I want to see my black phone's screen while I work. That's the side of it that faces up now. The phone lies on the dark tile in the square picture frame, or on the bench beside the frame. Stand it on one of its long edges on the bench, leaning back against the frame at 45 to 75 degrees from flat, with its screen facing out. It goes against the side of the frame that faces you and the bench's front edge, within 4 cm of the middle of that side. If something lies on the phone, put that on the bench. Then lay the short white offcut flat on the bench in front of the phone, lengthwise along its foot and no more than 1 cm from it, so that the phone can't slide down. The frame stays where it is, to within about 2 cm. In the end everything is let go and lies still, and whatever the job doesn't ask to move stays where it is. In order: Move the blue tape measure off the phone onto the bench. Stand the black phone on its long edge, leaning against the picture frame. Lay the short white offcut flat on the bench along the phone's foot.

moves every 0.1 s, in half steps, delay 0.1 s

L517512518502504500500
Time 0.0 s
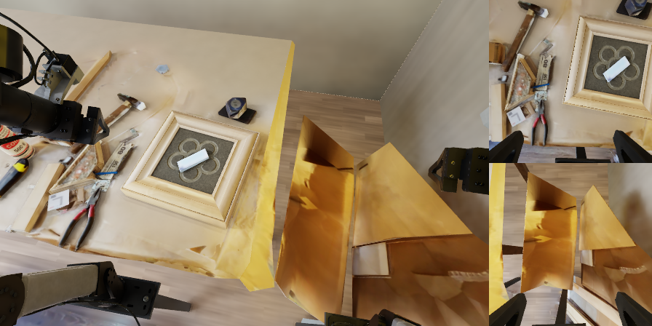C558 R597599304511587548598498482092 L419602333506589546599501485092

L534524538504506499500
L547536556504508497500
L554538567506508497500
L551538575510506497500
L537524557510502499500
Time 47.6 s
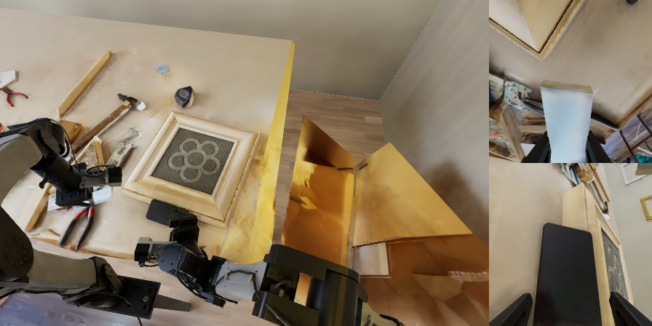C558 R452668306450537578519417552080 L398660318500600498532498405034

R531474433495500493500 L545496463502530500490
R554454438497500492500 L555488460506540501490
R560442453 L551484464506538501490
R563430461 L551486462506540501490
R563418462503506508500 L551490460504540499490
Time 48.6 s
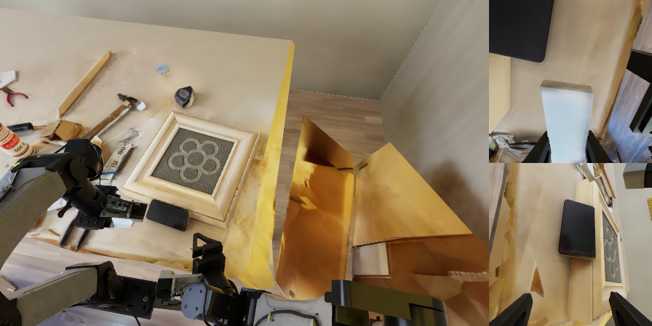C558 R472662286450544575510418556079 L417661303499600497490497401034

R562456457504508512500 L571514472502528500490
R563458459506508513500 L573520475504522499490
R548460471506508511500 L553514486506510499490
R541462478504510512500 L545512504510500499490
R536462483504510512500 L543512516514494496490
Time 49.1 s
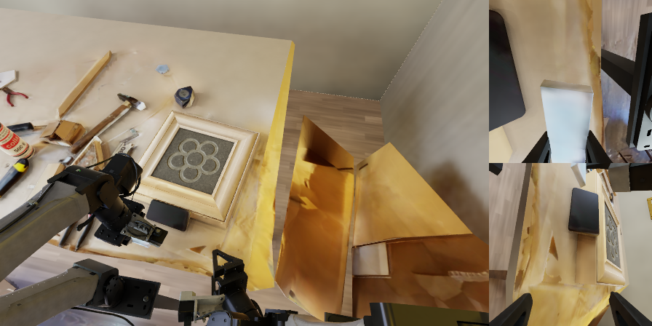C558 R483662277450544575510417555079 L430664295497600493468492406034

R538464480504508512500 L545516520514496496490
R536468483503508510500 L541516518512496496490
R530468485503508510500 L535514521511496494490
R525468490503508510500 L531510522511496494490
R523468491505506509500 L529510520511496494490
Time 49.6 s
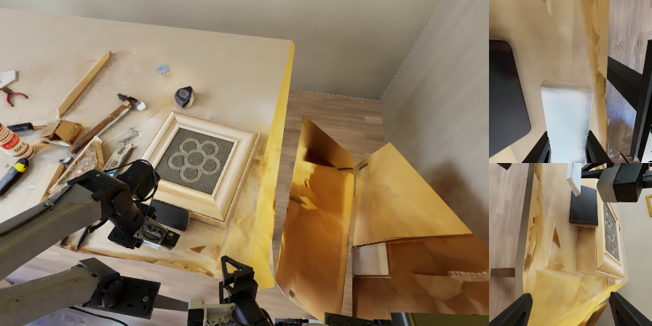C558 R488661273450543575512418555079 L436667295497600495467494406034

R523470493505506507500 L529510518509498495490
R523470491505506507500 L529510518509498495490
R521468493503506510500 L529508518509500495490
R518470495503506510500 L525506517509500495490
R514472498503506510500 L518502516509498495490
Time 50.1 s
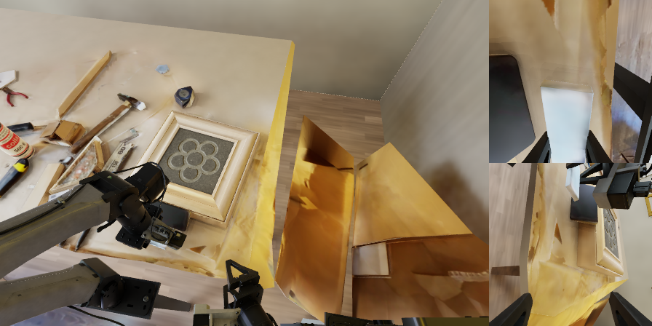C558 R491661271450543575512417555079 L440669296496600495467494406034

R510472499503506508500 L514502516509498495490
R510470499503506508500 L512500516509498495490
R508470501505506507500 L512500514509500495490
R506468501505506509500 L512500514509500495490
R506474501503506508500 L510500513507500495490
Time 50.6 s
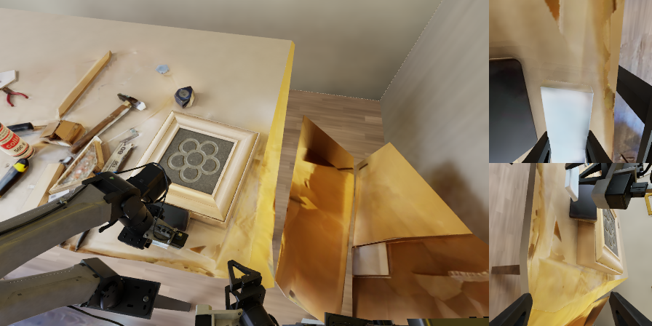C558 R491660271451542576513417555079 L440669296497600496468495406034

R506484501503504504500 L508498511505500495490
R504494501 L505498507
L503498504
hold
hold
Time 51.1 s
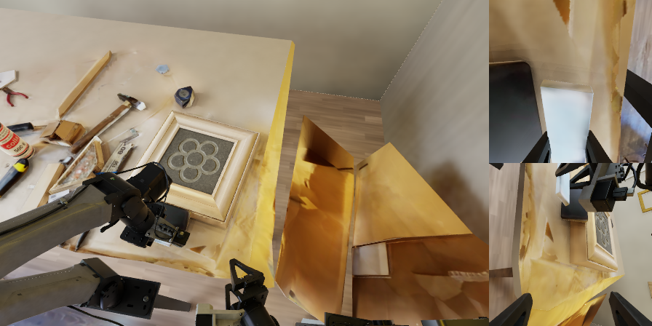C558 R492657271451540578516417553079 L441670298498600499467498405034

hold
hold
hold
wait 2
L493520507
L486540516
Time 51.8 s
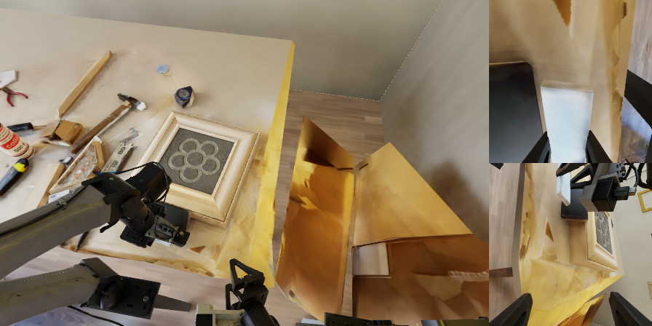C558 R492657271451540578516417553079 L442670298499600499467499405034

L486544516
L494542515
L502530514
L504526512
L501522510
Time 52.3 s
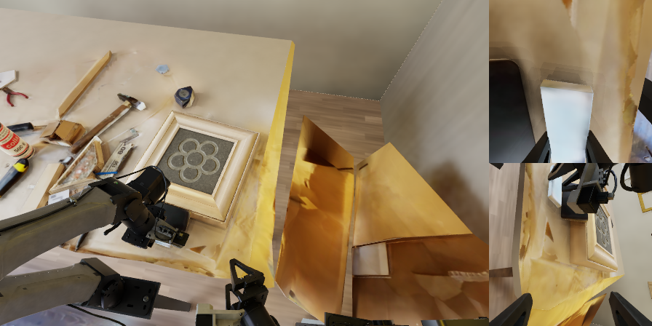C558 R492657271451540578516417553079 L440676298499600499468499405034

L499520508
L499514506500502502514
L499510504498502502510
L498510502498500502506
L496510499
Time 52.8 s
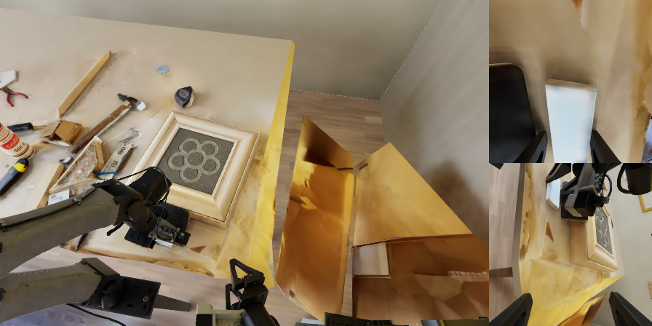C558 R492657271451540578516417553079 L440678300500600500468501405044

L496510499
L496510499
L496490501
L496470501
L495458497
L495448495
L485458466
L475470437
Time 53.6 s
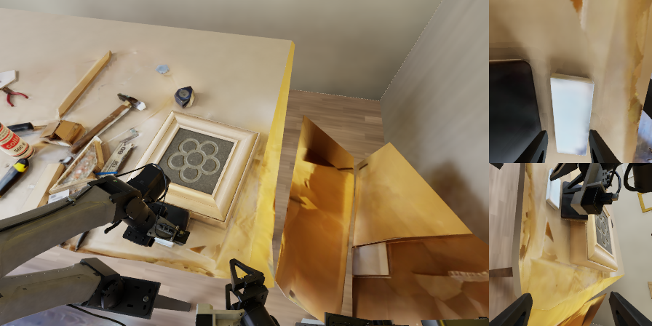C558 R492657271451540578516417553079 L440674300500600501468501405043

L466492418495500505500
L462514408491500507500
L468518432489498508500
L478522459491496507500
L487528480493496507500
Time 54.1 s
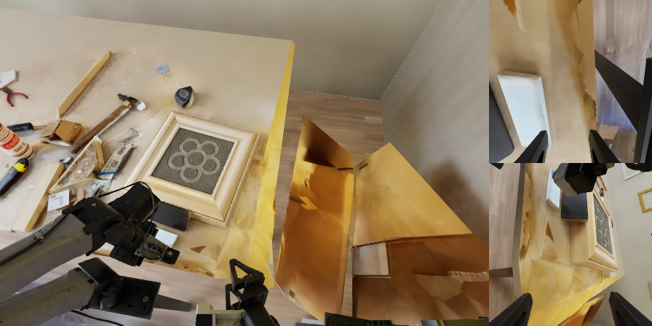C558 R492657271451540578516417553079 L437674289501600502466502406043

L493526493495496505500
L503516510
L510506527
L513502531
L513498532
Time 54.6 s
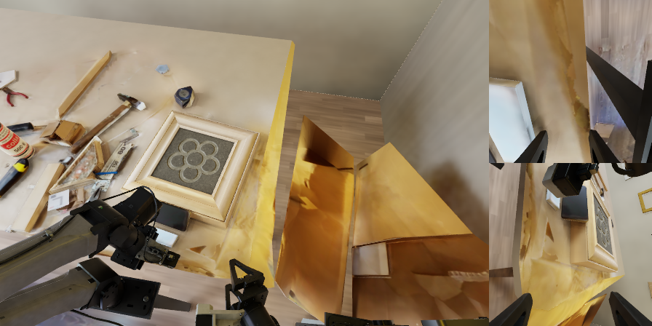C558 R492657271451540578516417553079 L436678287499600498467498406043

L513492536
L514494538506500497500
L516494538506502497500
L516494540508502497500
L516494538508502497500
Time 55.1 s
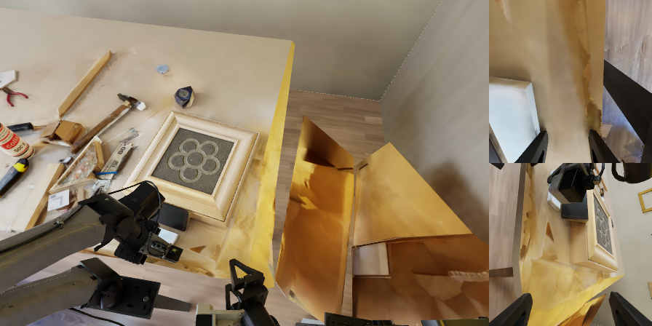C558 R492657271451540578516417553079 L437678290498600497468497405043

L513494532508502497500
L510494529508502499500
L508494525506502499500
L507496521
L507494521
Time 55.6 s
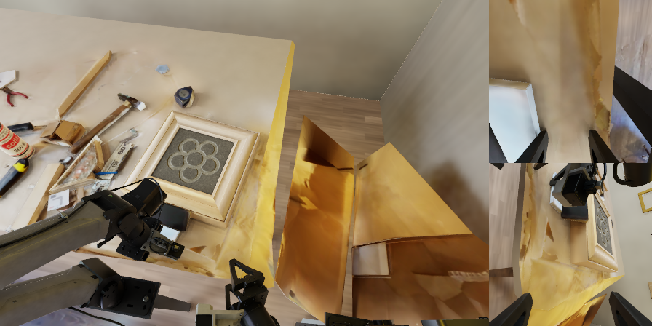C558 R492657271451540578516417553079 L437678292499600497468497405043

L507494521506500499500
L505494520506500499500
L502496516
L502496512
L502496512
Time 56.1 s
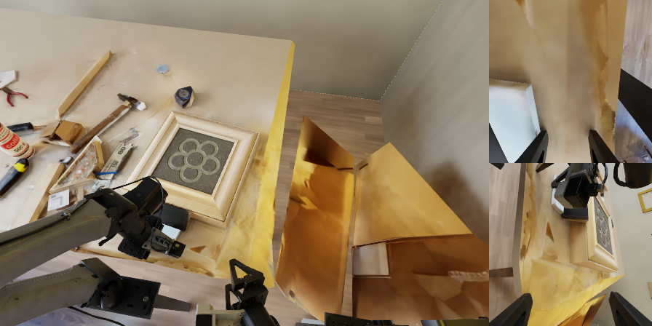C558 R492657271451540578516417553079 L438678293499600497467497406042

L502496512
L502496512
L501496510
L501496508
L501496508
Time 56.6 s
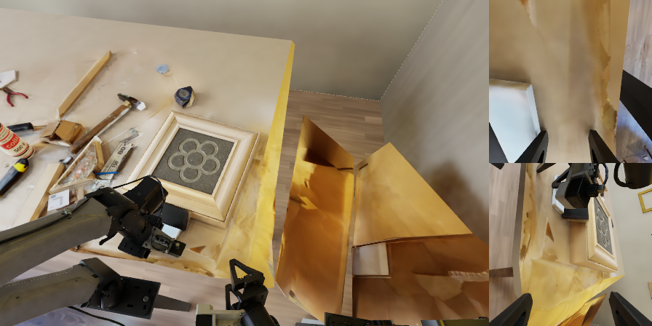C558 R492657271451540578516417553079 L438678293499600497468497405042

L501498506
L501498504
hold
hold
L494496489
L491494477
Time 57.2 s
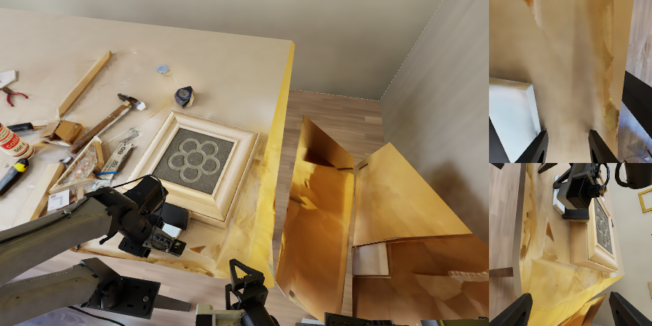C558 R492657271451540578516417553079 L438678294499600498468498405042

L490474471
L484458462
L476436459491500505500
L470418458485500508500
L463410457481500509500
